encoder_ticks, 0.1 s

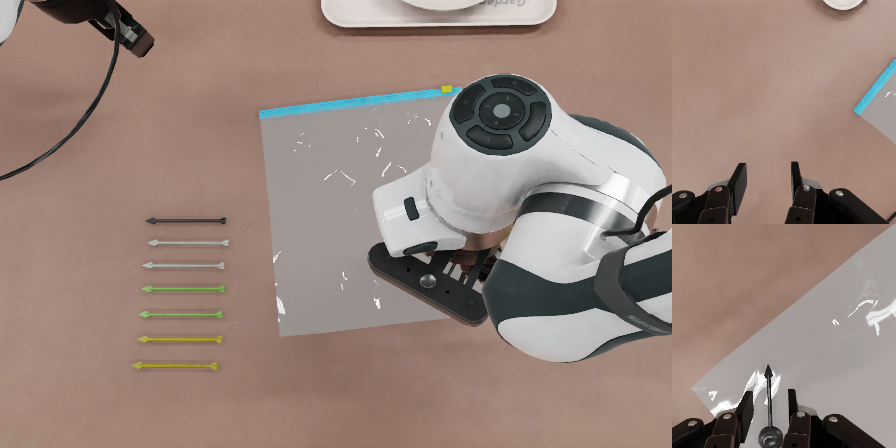R joints 41 21 15 -136 -11 155 -85, 266 -102 25, -1 0 -100, 48 88 -1, 33. L joints -43 10 13 -137 -14 160 25, 499 267 126, 20 -16 -97, -65 -76 0, 40. Camera -1 0 865, 35 3 -94, 3 -100 -2
2513,2287,2223,504,1918,3806,1080,33,1564,2165,2199,484,1885,3871,2329,40

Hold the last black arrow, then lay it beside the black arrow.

2520,2298,2212,498,1904,3827,1090,33,1564,2165,2199,484,1885,3871,2329,40
